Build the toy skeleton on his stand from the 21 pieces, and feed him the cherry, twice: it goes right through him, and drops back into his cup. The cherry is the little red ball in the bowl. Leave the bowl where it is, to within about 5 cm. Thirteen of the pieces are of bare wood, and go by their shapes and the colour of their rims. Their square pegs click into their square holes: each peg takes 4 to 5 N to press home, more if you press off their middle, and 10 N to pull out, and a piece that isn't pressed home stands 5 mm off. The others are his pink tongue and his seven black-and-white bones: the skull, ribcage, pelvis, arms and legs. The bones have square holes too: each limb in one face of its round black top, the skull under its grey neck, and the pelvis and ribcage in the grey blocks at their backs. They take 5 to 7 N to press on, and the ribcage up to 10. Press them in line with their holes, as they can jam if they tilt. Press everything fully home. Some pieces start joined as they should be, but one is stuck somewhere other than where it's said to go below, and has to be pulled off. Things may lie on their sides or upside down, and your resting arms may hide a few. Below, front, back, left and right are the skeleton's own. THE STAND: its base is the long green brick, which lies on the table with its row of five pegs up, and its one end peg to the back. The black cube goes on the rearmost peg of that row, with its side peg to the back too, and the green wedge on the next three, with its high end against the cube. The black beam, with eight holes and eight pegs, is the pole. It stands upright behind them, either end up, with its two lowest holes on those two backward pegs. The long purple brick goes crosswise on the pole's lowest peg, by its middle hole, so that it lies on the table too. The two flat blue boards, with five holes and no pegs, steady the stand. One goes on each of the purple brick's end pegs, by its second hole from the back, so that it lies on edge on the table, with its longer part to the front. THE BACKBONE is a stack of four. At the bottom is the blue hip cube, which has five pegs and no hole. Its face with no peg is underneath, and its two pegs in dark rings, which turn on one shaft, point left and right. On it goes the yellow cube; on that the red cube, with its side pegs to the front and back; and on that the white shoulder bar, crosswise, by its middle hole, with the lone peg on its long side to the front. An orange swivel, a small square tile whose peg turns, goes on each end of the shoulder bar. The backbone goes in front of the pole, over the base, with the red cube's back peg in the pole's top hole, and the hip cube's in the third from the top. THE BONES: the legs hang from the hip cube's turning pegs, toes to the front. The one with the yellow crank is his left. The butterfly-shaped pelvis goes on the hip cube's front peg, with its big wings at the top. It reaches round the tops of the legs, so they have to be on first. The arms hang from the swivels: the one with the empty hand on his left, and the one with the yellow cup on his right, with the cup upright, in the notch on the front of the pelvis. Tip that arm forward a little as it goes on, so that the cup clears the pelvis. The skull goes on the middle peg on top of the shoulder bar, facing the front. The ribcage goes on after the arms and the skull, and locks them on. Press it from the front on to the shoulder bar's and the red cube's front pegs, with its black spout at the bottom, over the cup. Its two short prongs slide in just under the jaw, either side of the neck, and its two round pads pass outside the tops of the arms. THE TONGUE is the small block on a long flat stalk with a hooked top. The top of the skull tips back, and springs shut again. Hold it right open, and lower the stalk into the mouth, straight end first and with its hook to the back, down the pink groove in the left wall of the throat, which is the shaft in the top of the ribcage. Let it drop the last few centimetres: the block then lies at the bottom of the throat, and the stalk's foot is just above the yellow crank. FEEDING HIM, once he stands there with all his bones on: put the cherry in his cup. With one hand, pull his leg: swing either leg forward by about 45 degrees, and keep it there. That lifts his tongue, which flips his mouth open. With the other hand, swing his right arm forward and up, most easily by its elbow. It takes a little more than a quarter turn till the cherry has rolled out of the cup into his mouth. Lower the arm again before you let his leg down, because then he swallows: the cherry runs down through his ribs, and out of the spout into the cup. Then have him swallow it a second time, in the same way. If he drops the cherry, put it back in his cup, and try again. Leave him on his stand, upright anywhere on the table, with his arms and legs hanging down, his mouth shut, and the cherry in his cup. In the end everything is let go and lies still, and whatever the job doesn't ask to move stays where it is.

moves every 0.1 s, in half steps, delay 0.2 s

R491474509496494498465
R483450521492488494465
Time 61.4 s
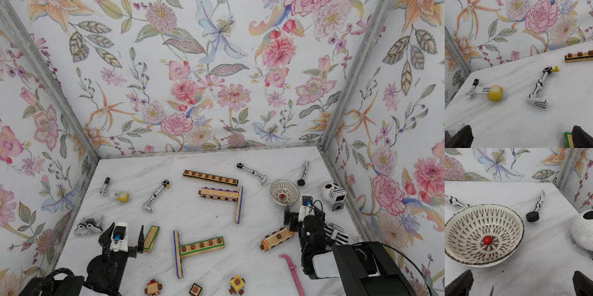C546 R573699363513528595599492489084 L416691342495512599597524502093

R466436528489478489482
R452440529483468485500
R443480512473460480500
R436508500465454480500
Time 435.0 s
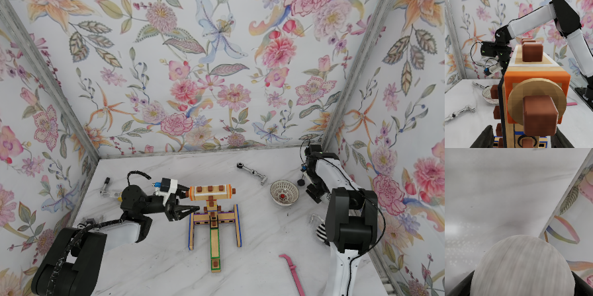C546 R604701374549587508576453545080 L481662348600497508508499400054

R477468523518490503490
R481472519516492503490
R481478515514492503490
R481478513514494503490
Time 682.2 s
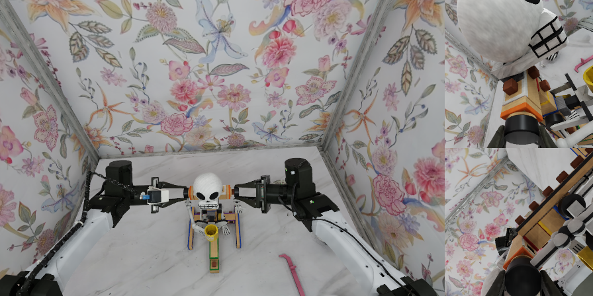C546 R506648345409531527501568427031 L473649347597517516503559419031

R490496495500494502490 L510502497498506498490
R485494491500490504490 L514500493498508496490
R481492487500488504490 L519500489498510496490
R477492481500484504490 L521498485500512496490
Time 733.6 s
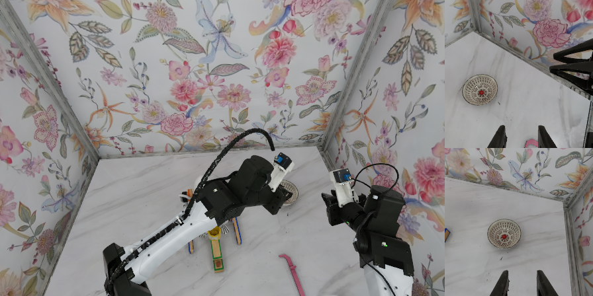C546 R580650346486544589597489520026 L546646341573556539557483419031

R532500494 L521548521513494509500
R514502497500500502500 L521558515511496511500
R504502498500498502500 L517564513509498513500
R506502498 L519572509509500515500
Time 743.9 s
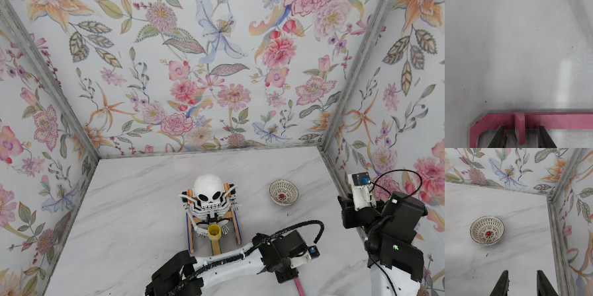C546 R589650343494544590599489512026 L555715313545589510521501402031

L509490513504496496500
L509490511504496494500
L509490511504498494500
L509490511504496496500
L509490511504496496500
L509490511504498496500
L509490511504498494500
L509490511504496496500
L509490511504496496500
L511486515506496494500
L515484517506496492500
L517480521509494491500
L521478523509494491500
L519478521509494491500
L519480519509494491500
L513486515504496492500
L509490509502498494500
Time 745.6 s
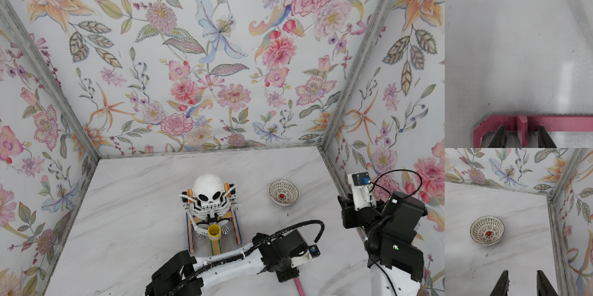C546 R589650343494544590599489512026 L556714313545588512522502402031

L506494504500498498500
L504496504
L504494506
L504494506
L504494506
L504494506
L504494506
L504496504
L504496506
L504494504
L504496504
L504496504
L504494504
L504496504
L504494504
L504494504
L504494504
L504496504
L504494504
L504494504
L504494504
L504496504
L504494504
L504496502
L504496502
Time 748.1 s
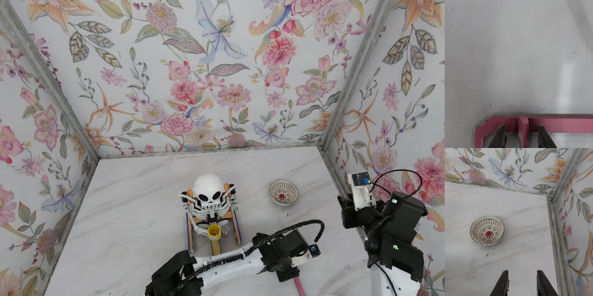C546 R589650343494544590599489512026 L556714314546588512522502403031

L504496502
L502496502
L502496504
L502496502
L502498502
L502498502502500498468
L502496502500500498468
L502498502500500498489
L502498502502500498494
L502498502502500498494
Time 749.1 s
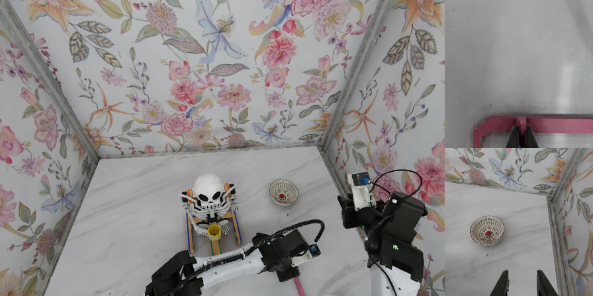C546 R589650343494544590599489512026 L556714314546588512522502403007

L502498502502500498494
L502498504
L502498502
L502498502
L502498502
L502498502
L502498502
L502498502
L502498502
L502498502
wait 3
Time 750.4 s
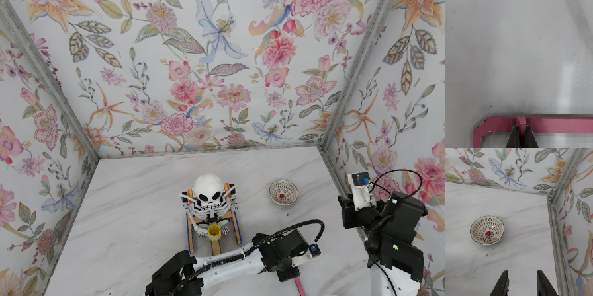C546 R589650343494544590599489512026 L556714314546588513523502403007

hold
hold
L498468498
L498438498
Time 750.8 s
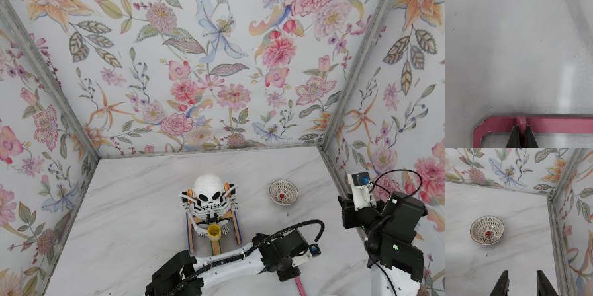C546 R589650343494544590599489512026 L556714314546588513523502403007

L488412499504506500494
L482386503510510495494
L474374502514514493494
L480386501513512491494
R480504497501496508520 L470394502517516491494
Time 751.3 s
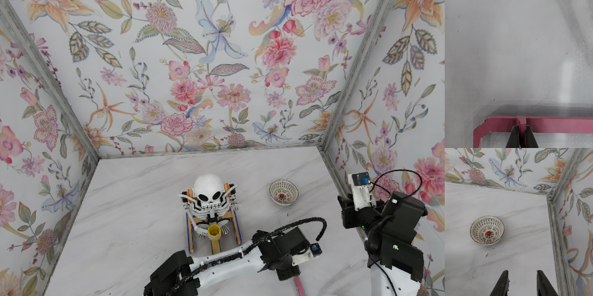C546 R589650343494544590599489512026 L555706313546588513519504402007

R460506494503490518520 L454410503518520495494
R444508493504484526510 L442410504522524495494
R450500495505486522500 L459418509518518493494
R446496493504484524500 L457410507523520491494
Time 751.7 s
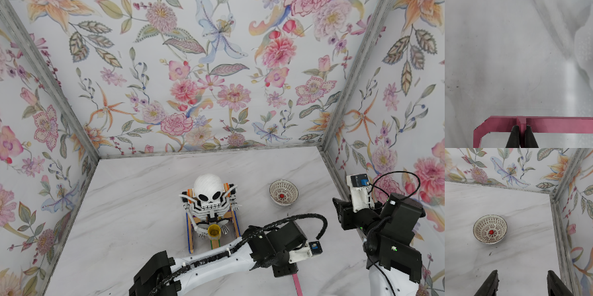C546 R585653342488544589599496515045 L548693313549586515509512401007

R438496492504482528500 L452412503525522490494
R433500490504480530500 L442418498527524492494
R427500485504478534500 L440410502531526488494
R427500483504476536500 L444406503535528484494
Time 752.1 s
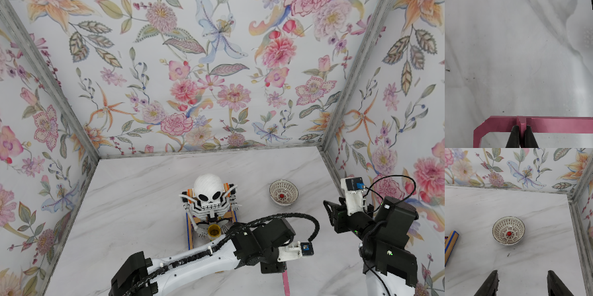C546 R578654341478542588597506522045 L540686312550585517500520402007

R433498484504478534500 L450416503533526484494
R431498480502476534500 L446424499535526486494
R427496477500474536500 L442430496537528486494
R435496478500476532500 L448440497533524488494
